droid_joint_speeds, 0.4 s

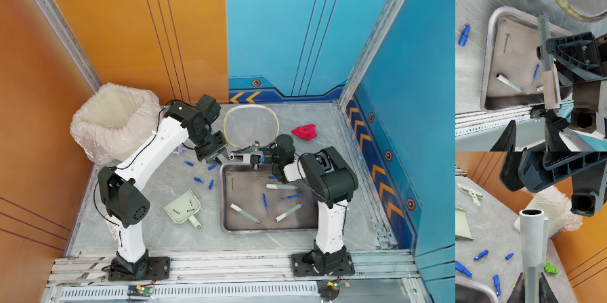R joints 18 117 49 68 -66 -41, 358 -24 159, 9 100 -1, 75 -7 66, 14. L joints -35 111 113 -79 25 -56, 299 13 223, -6 -46 -89, 33 -85 42, 30. Camera -120 -8 912, 55 1 -84, -2 -100 -2

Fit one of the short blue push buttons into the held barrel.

[-0.04, 0.01, 0.12, -0.12, -0.01, 0.17, 1.00, -0.03, -0.02, -0.39, 0.30, -0.29, 0.35, 0.67]
